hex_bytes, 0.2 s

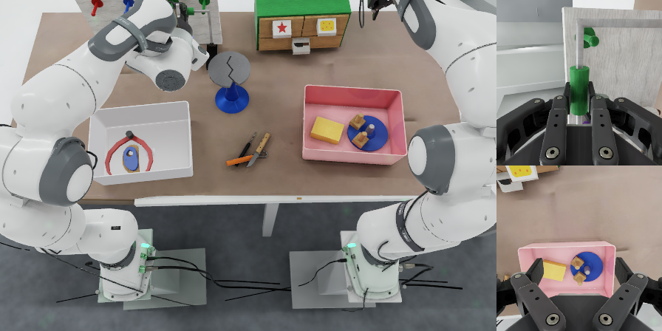R 380 754 740, 2 100 6, 99 -2 -11, 88. L -202 822 839, -2 31 95, 0 95 -31, 22. Camera 1110, -1 92 38, 100 1 0

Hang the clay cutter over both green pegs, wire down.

8008008008008008000008077E58C8800800800FEB
